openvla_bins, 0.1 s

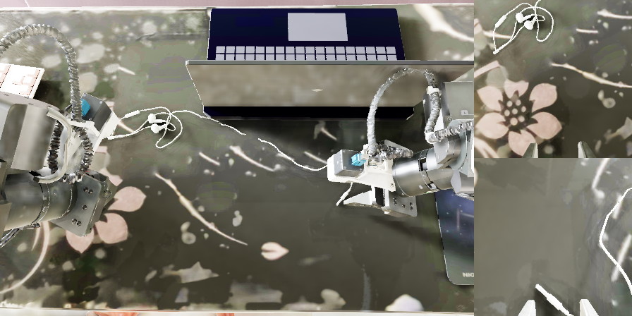R 178 50 712, -61 25 75, 4 -94 35, 33. L -179 37 593, 26 -2 97, 89 39 -23, 31. Camera 691, -3 -45 -89

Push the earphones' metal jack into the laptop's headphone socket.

128 128 131 125 127 127 90 128 128 128 128 128 128 84
